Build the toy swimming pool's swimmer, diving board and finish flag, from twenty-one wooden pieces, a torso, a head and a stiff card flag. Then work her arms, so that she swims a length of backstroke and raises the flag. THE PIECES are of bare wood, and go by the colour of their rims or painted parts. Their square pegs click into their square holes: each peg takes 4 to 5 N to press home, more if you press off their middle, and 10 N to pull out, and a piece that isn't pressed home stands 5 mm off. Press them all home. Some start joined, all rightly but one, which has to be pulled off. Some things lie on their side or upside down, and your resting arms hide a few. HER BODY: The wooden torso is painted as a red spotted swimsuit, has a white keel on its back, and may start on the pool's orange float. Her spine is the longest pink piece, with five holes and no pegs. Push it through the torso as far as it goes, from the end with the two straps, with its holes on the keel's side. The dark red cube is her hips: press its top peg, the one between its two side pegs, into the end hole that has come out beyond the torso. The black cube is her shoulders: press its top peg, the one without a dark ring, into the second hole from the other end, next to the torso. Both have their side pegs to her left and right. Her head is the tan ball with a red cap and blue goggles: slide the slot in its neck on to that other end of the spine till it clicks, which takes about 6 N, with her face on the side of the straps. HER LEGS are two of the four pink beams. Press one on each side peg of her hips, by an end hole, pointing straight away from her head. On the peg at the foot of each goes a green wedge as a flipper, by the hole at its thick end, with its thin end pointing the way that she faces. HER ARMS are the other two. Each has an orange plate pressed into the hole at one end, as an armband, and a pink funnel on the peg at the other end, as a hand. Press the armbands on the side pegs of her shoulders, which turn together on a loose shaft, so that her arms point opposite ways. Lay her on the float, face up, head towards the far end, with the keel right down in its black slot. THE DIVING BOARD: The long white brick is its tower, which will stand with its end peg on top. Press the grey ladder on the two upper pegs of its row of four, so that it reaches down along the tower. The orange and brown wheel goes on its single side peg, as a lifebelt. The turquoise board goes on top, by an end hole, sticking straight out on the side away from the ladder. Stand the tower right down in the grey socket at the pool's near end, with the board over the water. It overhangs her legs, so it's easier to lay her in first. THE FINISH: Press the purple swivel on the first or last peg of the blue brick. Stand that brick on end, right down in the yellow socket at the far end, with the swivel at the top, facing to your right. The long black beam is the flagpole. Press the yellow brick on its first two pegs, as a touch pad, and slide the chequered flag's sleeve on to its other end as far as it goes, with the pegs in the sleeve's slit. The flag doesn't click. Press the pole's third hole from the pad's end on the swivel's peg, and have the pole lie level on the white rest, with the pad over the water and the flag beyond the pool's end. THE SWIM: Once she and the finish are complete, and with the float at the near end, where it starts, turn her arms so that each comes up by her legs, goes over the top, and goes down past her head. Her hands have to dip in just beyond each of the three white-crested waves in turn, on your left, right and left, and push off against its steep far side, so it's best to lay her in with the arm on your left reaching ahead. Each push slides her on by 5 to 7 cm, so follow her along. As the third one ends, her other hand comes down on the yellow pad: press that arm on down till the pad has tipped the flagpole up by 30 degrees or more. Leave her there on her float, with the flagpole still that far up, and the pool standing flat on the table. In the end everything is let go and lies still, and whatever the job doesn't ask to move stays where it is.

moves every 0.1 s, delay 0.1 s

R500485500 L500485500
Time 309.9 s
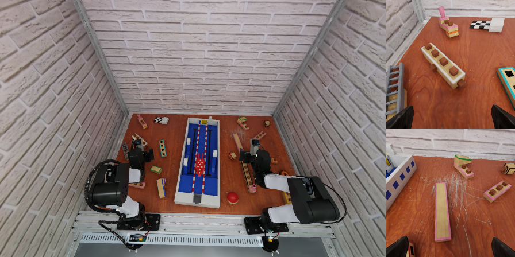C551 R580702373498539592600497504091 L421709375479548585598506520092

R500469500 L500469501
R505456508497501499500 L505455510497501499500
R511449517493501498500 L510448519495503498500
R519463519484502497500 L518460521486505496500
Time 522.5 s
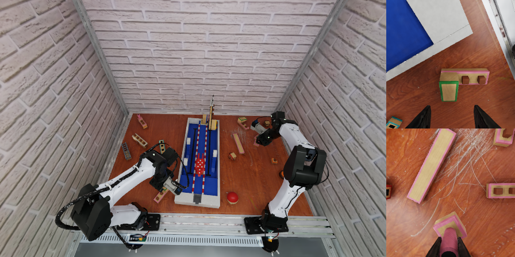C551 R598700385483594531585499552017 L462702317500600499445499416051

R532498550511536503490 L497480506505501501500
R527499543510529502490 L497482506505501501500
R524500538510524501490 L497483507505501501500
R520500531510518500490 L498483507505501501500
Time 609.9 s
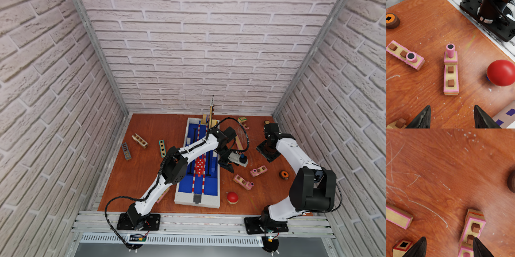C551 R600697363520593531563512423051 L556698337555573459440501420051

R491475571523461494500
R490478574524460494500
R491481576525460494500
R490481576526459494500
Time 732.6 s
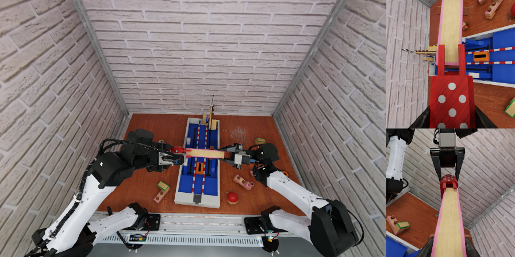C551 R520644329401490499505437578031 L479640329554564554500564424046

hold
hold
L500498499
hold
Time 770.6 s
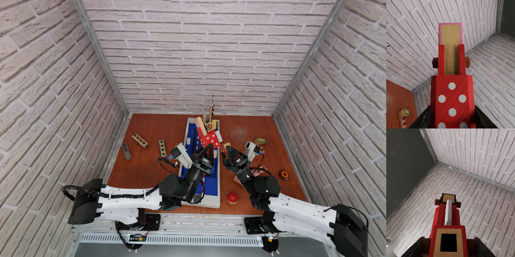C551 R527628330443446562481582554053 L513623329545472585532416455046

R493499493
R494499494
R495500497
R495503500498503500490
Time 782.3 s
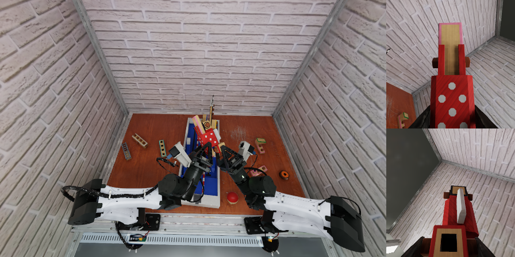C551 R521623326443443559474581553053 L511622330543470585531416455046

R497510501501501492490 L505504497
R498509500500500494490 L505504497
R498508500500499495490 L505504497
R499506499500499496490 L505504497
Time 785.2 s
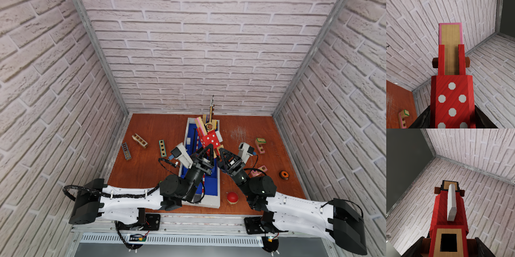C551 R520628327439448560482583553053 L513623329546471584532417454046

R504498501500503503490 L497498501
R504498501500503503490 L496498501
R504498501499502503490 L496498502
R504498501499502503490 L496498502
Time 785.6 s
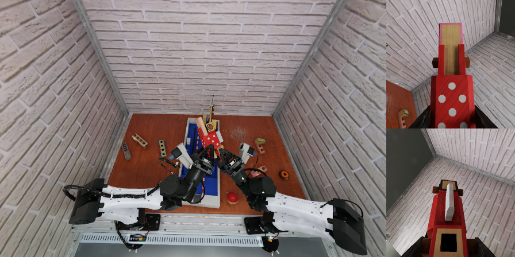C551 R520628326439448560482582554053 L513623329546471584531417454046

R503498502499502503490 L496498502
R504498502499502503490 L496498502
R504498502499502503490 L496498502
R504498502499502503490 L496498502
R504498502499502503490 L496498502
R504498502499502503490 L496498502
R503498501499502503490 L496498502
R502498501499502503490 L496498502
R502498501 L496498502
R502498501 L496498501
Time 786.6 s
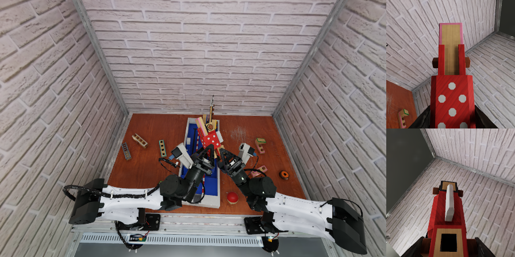C551 R521628327440447561481583553053 L513623329546471584531417454046

R502498501 L497498501
R502498500 L497498501
R501498500 L497499502
R501498500 L497498501
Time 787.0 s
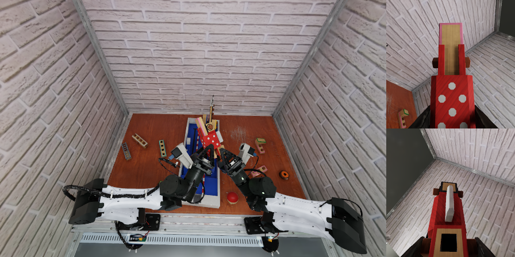C551 R521628327441447561481583553053 L513623329546471584531417454046

R501498500 L497498501
R501498500 L497498501
R501498500 L497499502
L497498501
R501498500 L497498501
R501498500 L497498501
R501498500 L497499502
L497499501
L497499501
L497499501
L497499501
L497499501
L497499501
L497499502
L497499502
L497499501
L498499501
L498499501
L497499501
L497499501
R500500499501500501490 L497499501
R500501497502501501490 L497499502
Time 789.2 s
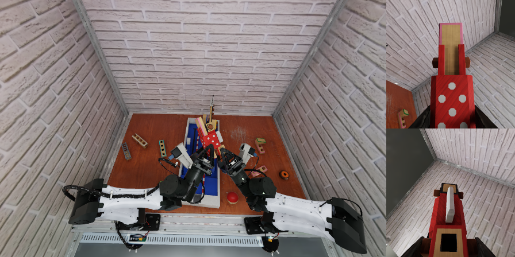C551 R521627327442447561481582553053 L513623329546471584531417454046

R500501497 L497499502
R501501498 L498499501
R501502499 L498499501
R500503499 L498500501
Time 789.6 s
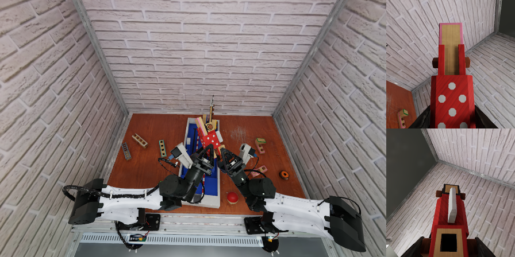C551 R521627326444445562480582554053 L513623329546471584531417454046

R500504499 L498499501
R500504499 L498499501
R500504499 L498499502
R499504499 L498500502
R499505499 L498499501
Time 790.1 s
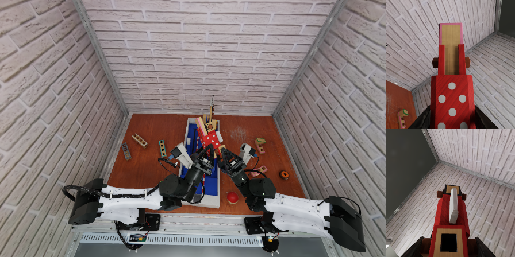C551 R522626326444444562479581555053 L513623329546471584531417454046

R499505499 L498499501
R499505499 L498499501
R499505499 L498499502
R499505499 L498499501
R499505499 L498499501
R499505499 L498499501
R498505499 L498500502
R499505499 L498500502
R498505500 L498499501
R498505499 L498499501
R498505500 L498499501
R498505500 L498499501
R498505500 L498499501
R498505500 L498499501
R498505499 L498499502
R498505500 L498499502
R498504500 L498499501
R498503499 L498499501
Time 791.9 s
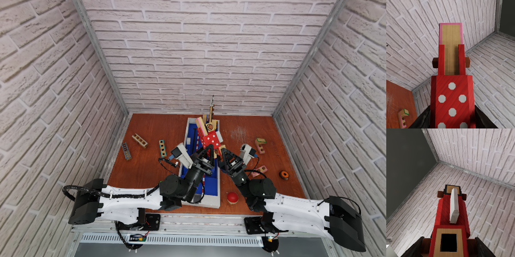C551 R522627326444445562480581555053 L513623329546471584532417454046

R498503499 L498498501
R498503499 L497498501
R498503500 L498498501
R498503500 L498498501
R498503500 L497498501
R498503500 L498498501
R498503500 L497498501
R498503500 L498498501
R498503500 L498498501
R498503500 L497498501
R498503500 L498498501
R498503500 L498498501
R498503499 L498498501
R498502500 L497498501
R498502500 L497498501
R498501499 L498498501
L498498500
L498498500
R498501500 L498498500
L498498501
L498498501
R498501499 L498498501
L498498500
L498498500
L499498500
L499498500
L499497500
L499498500
L499498500
L499497500
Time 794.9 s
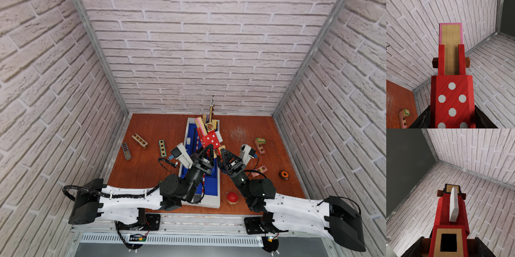C551 R522627326444445562481581555053 L513623329546471584532417455046

L499498500
L499498500
L499498500
R500501500 L499498500
R500501500499500501490 L499498500
L499498500
L499498500
L499498500
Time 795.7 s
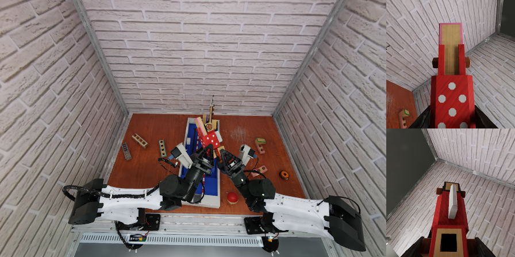C551 R521628326443445561481582555053 L512623329545471584532417455046

R502501501
R502500501
R502500501
R502499501
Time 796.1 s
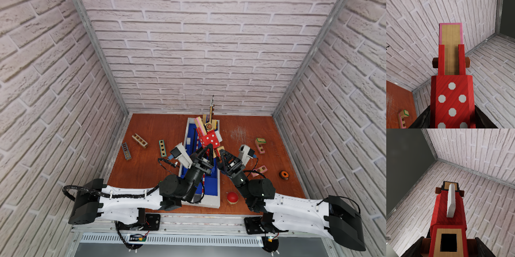C551 R521628326442446561481582554053 L512623329545471584532417455046

R502499501
R502499501
R503499502
R503499502
R503499501
R503499501
R503499502
R503499502
R503499501
R503499501
R503499502
R503499502
R503499501
R503499501
R503499501
R503499501
R503499501
R503498501
R503498501
R502499501
R501499501
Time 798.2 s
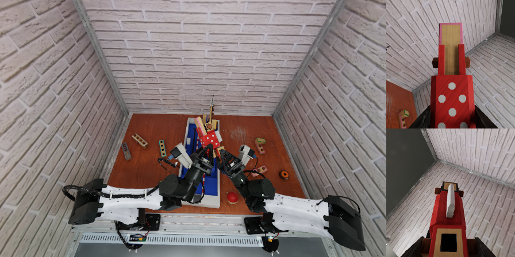C551 R521628326443446562481582554053 L512623329545471584532417455046

R500497502
R498496504501499500490
R497494504
R497492504
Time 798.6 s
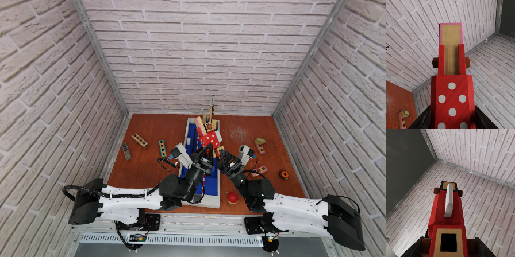C551 R520629326442447562481582554053 L512623329545471584532417454046

R496490503 L500500500
R495488502 L501501500
R493488500501497501490 L502502500500500501490
R491489497502496500490 L503503500500501502490
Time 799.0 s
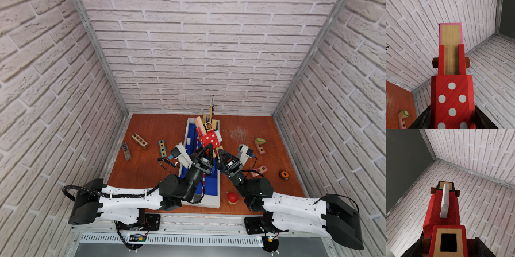C551 R520629327442447562482582554053 L512622329545471584531417454046

R491491495502496500490 L504504500500501503490
R489493494502495499490 L505506500499501504490
R489494494502495499490 L506507500499501504490
R489494494502495498490 L507507500499501504490
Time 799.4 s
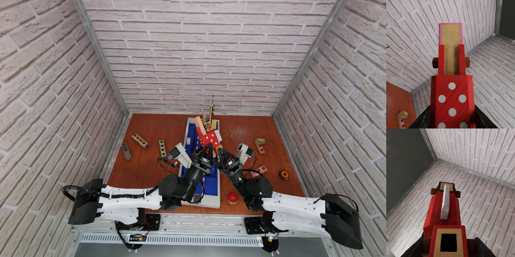C551 R519628327443446562482582554053 L512622329545471585531417455046

R489494494502495499490 L507507500500501504490
R489495493502495498490 L507507500500502504490
R490494494502495498490 L507507500500501504490
R491494494502495499490 L507507499500502503490
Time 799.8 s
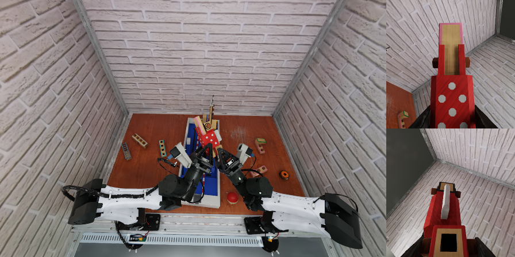C551 R519628327443446562481582554053 L512622329544471585531416455046

R492491493502495499490 L507508499500502504490
R494488492502496500490 L507509500499501505490
R496484491503495502490 L508512501499501506490
R498479489504495503490 L508515501499500507490
R499476488505495504490 L509519502498500509490
R501472487506495506490 L510522502498500510490
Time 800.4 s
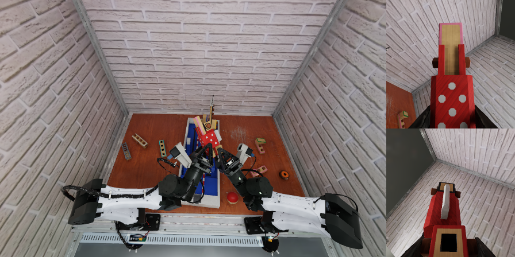C551 R519628327443446562481582554053 L512622329544471585531416455046

R502471486506495507490 L510524503498499511490
R502472487506495506490 L510525503498499511490
R502473487506495506490 L511525502498500511490
R502474488506495506490 L511525502498500511490
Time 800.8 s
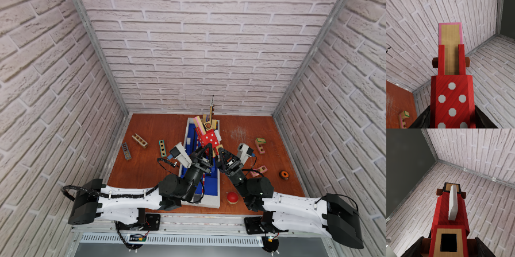C551 R519626326443445561479581554053 L512622329544471585532417455046

R500478489505493507490 L511524502498500511490
R500479490504491508490 L511524502498500510490
R498481491503489509490 L511522501498500510490
R497483491502488510490 L511521501498501509490
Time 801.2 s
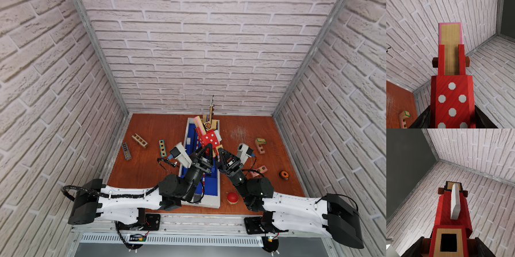C551 R519626326443445561477582553053 L512622329544471585532417455046

R496486492501487510490 L510519501498501508490
R495488492501487509490 L510517501499501508490
R494492492501488506490 L510514500499502506490
R493495493502490503490 L510512499500502505490
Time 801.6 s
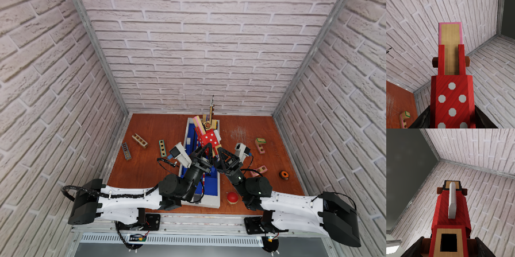C551 R518626326443443559469582548053 L511622330543471585533416456046

R489500491502491499490 L511510498500503505490
R484504489502491496490 L512509498500504505490
R480506485503489494490 L514512498500504506490
R477507482503487493490 L516514498500505507490
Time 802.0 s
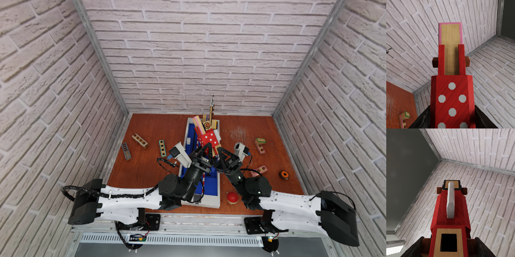C551 R518626326443442558467581548053 L511622330543471585532416456046

R474508480504486492490 L518515497500505508490
R473509479504485492490 L519516497500505508490
R471510477504484491490 L520517497500505509490
R469511475504483490490 L521519497500506510490
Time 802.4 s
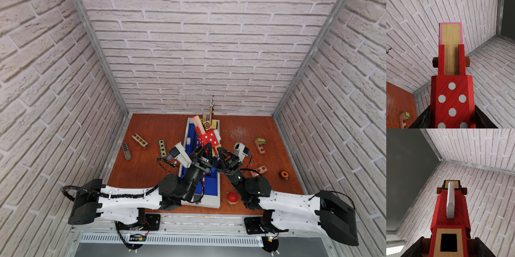C551 R518626326443442558466581548053 L511622330543471585532417455046

R467512473504482489490 L523521497500506510490
R465513471505480488490 L524522497500506511490
R465513471505480488490 L524522497500506511490
R465513471505480488490 L524522497500507511490
R465513470505480488490 L524523497500507511490
R465513470505480488490 L524523497500507511490
R465513471505480488490 L524522497500507511490
R465513471505480488490 L524522497500507511490
R465513471505480488490 L524522497500507511490
R465513471505480488490 L524522497500507511490
R465513471505480488490 L525523496500507511490
R465513471505480488490 L525523496500507511490
R465513471505480488490 L524522497500507511490
R471510476504483491490 L520519499500506509490
R477507480503486494490 L517515500500505507490
R477507481503486494490 L517515499500505507490
R473508477503484493490 L520517499500506508490
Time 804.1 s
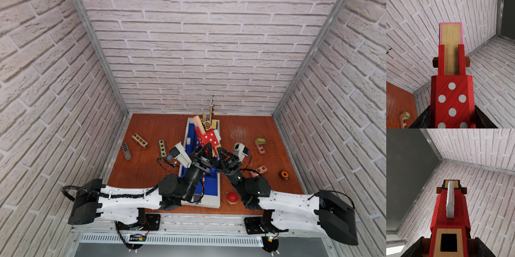C551 R518626326443442558466581548053 L511622330543471585533417455046

R470509474504482492490 L522519499500506509490
R468510472504481491490 L524521499500507510490
R469510472505481490490 L524521499500507510490
R469510472505482490490 L523521499500507510490
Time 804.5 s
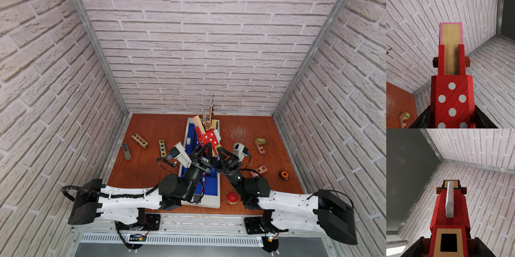C551 R518626326443441558465581547053 L511622330543471585533417455046

R469510472505482490490 L523521499500507510490
R469510472504481491490 L523521499500507510490
R469511472503480493490 L523521499500507510490
R469511472504479491490 L523521499500507510490
R469511473505478489490 L523521499500506510490
R468511471507479487490 L524522499500507510490
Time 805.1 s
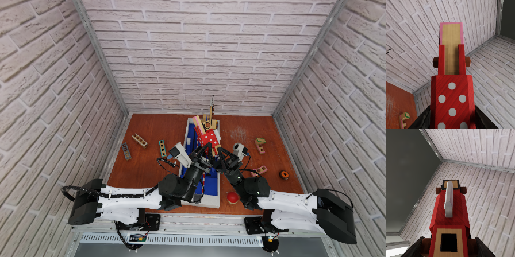C551 R518626326444441558462581546053 L511622330543471585532417455046

R467511470508479485490 L524522499500507511490
R469511471508482485490 L524522499500507510490
R470510472508485485490 L523521499500506510490
R473508475506488489490 L521519499500506509490
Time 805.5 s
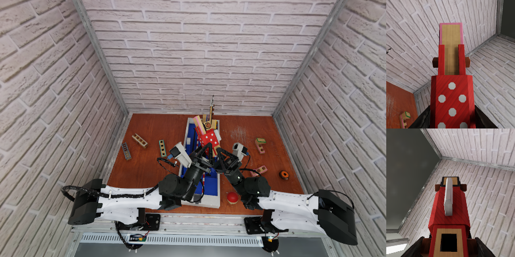C551 R517626326441442557465581547053 L512622330544471585533417455046

R474507476505489491490 L521519499500506508490
R474508476504489493490 L520519499500506508490
R473508477503488494490 L520519500500505509490
R472508477502485494490 L520519500500505509490
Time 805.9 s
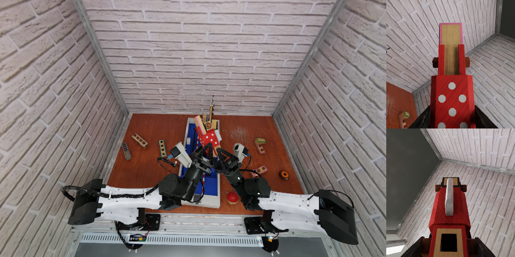C551 R517626326444441559466581548053 L512622329544471585533417454046

R472509477502483495490 L520520500499505509490
R471509476504481492490 L520520500499505509490
R471509475505480489490 L521521500499505509490
R471509475505480489490 L521521500499506509490
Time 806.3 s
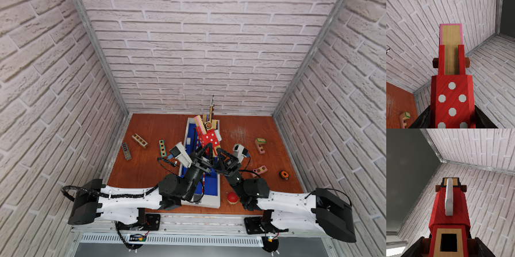C551 R517626326445441559465580548053 L512622329544471585533418454046

R471510475505481489490 L521521500499506509490
R471510475505481490490 L521521500499505509490
R471510475505481490490 L521521500499505509490
R471510475505481490490 L521521500499505509490
R471510475504481490490 L521521500499505509490
R471510475504481490490 L521521500499505509490
R471510475504481490490 L521521500499505509490
R471510475504481490490 L521521500499505509490
R471510475504481490490 L521521500499505509490
R472509476504483491490 L519520499500504509490
R474509476504485493490 L518519499500503509490
R473508476504485493490 L518519499500503508490
R473508476504485493490 L518519500500503508490
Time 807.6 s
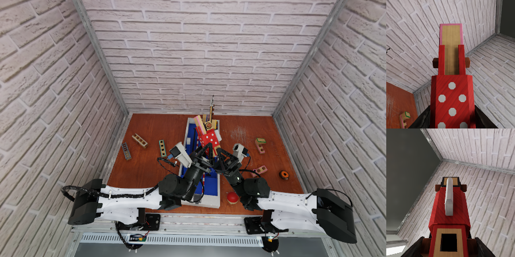C551 R517626326444441558464580548053 L512622329544471585533418454046

R473509476504485492490 L519520500500503508490
R472509476504484492490 L519520500500504508490
R472509476502483494490 L519521500499504508490
R472510476501481495490 L519521500499504508490
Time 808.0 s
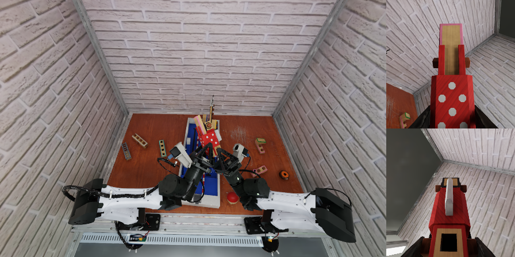C551 R517626326445440558464580548053 L512622329544470585534418454046

R472510476502480493490 L519521500499504508490
R472510476503479491490 L519521500499504508490
R471510474505479488490 L520522500499504508490
R470511473507480486490 L521523500499505509490
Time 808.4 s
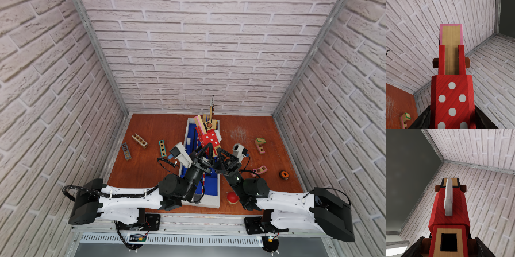C551 R517626326445440558463580548053 L512622329544470585534418454046

R471510474506483487490 L520521500499505508490
R472509475506487488490 L519521500499504508490
R473509475505488489490 L519521500499504508490
R473508475504490491490 L519520500499504508490
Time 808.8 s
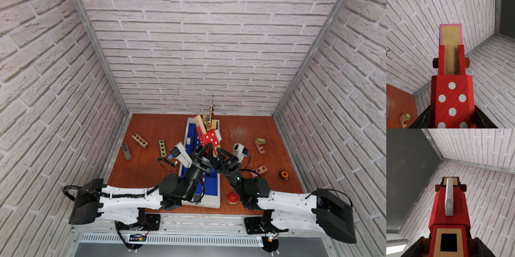C551 R517626326444441558465580548053 L512622329544470585534418454046

R472509476503490493490 L519521500499504508490
R472508477503489494490 L518521501499504508490
R473508479502486495490 L517520502499503508490
R474508481501484496490 L516519502499503507490
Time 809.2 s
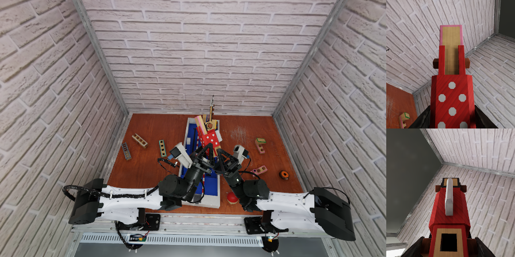C551 R517626325447440560464580549053 L512622329544470585534418453046

R472508479503482492490 L517520502499504508490
R471509478505481489490 L518521502499504508490
R471509478505481489490 L518521501499504508490
R471509477505481489490 L518521501499504508490
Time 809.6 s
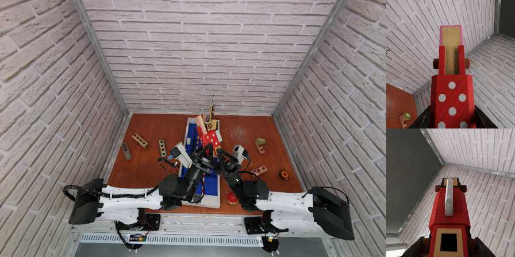C551 R517626325447440560464580548053 L512622329544470585534418453046

R472509477504482490490 L518521501499504508490
R472509477504482490490 L518521501499504508490
R472509477504482490490 L518521501499504508490
R472509477504482490490 L518521501499504508490
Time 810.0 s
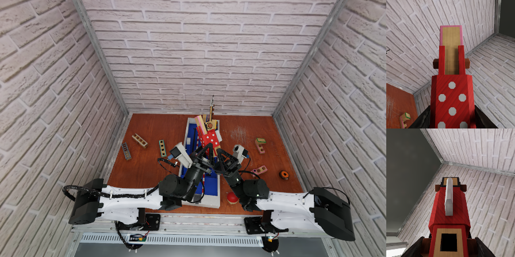C551 R517626325446440559464580548053 L512622329544470585534418453046

R472509477505482490490 L518521501499504508490
R472509477505482490490 L518521501499504508490
R472509477504482491490 L518521501499504508490
R472509477504483491490 L518521501499504508490
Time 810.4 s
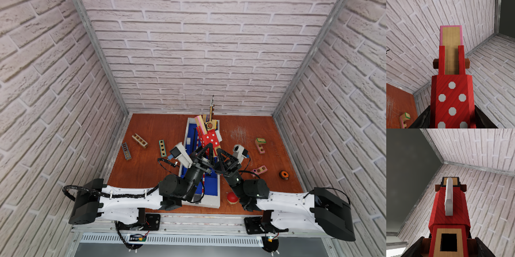C551 R517626325446440559464580548053 L512622329544470585534418453046

R472509477504483491490 L518521501499504508490
R480506484503488494490 L513515500499503506490
R488503491502494498490 L508509500500501503490
R495501496501498500490 L503505500500500501490
R500499500500500502490 L500501500500500499490
R503498502499502502490 L498499501500499497490
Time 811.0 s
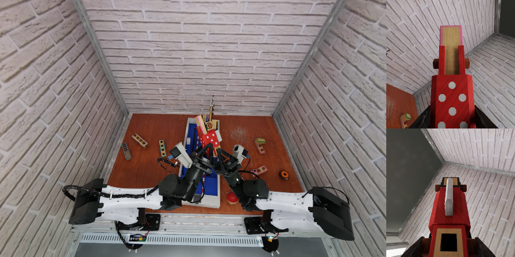C551 R517626325447439559464579549053 L512622329544470585534418453046

R507497505499503503490 L496497501500499495490
R510497507498505504490 L494495501499499494490
R512496508498506504490 L492494501499498494490
R513496509498506504490 L492494501499498493490
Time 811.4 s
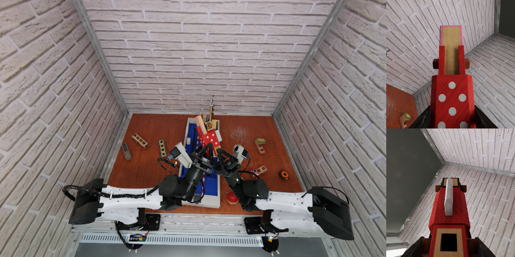C551 R517626325447439559463579548053 L512622329544470585534418453046

R513496508498506504490 L492494501499498493490
R512496508498506504490 L491494501499498493490
R509496505498504504490 L493495501499498494490
R507497504499503503490 L494497501499499495490
R505498502499502502490 L496498502499499496490
R504498502 L497499502499499496490
R504498503 L497499501499499496490
R505498503 L497499501499499496490
R504498503 L497498501499499496490
R505498503 L497498501499499496490
R505498503 L497499501499499496490
R505498503 L497498501499499496490
R504498503 L497498501499499496490
R504498503 L497499501499499496490
R504498503 L497499501499499496490
R504498503 L497499501499499496490
R504498503 L496499502499499496490
R504498503 L496499502499499496490
R504498503 L497499501499499496490
R504498503 L497499501499499496490
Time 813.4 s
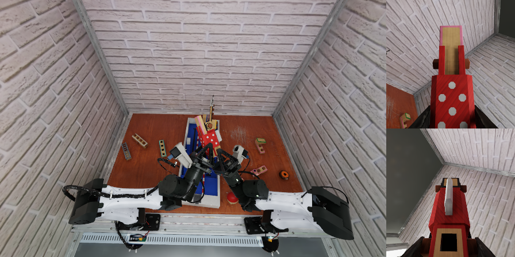C551 R517626325448439560463579548053 L512622329544470585534418453046

R504498503 L497499501499499496490
R504498502 L496498501500499496490
R503498502 L497498501499499496490
R503498502 L497498501499499496490
R503498502 L497498501499499496490
R503498501 L497498501499499496490
R503498501 L496498501499499496490
R503498502 L496498501500499496490
R504497502 L496498502500499496490
R503498502 L497498501500499496490
R503498502 L497498501499499496490
R500499499501499500490 L497500501499499498490
R498500497501498499490 L498500502
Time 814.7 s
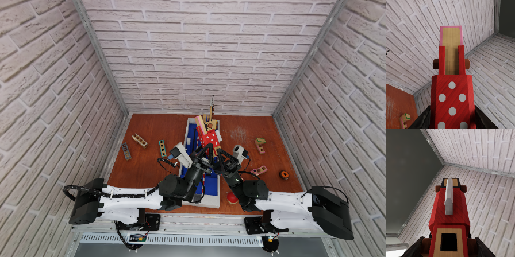C551 R517626325448439560464579549053 L512622329544470585534419453046

R495500494502496498490 L498501502500499499490
R493501492503495497490 L499502502500499500490
R492502491503495496490 L499503503500498501490
R492502492503495496490 L499503503
R492502492503495496490 L499503503
R492502492503495496490 L499503503
R492502492503495496490 L499503503
R492503492503495496490 L499503503
R492503492503495496490 L499503502498501502490
R492503492503495496490 L499503502497504504490
R492502492503495496490 L500503502496507506490
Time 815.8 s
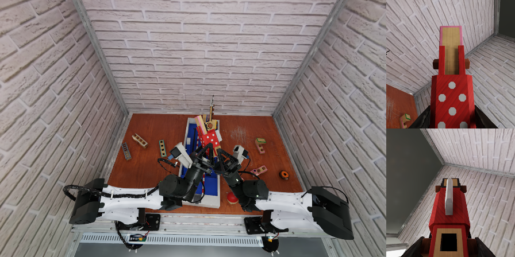C551 R517626325448439560464580549053 L512622329544470585534419453046

R492502492503495496490 L500502502495509507490
R493501492503495497490 L500501501495510507490
R493501492503495497490 L501501501495511507490
R493500491504495497490 L500500499495511508490
